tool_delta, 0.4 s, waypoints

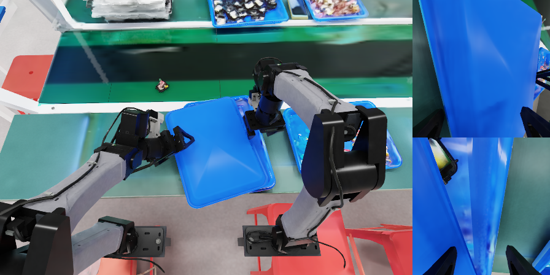R 171 646 312, 1 100 -10, 98 1 17, 60. L -74 643 270, 62 69 37, 70 -70 15, 92. Camera 704, 1 91 42, 100 -1 0

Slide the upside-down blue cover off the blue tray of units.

R501502499499501500501 L500500500
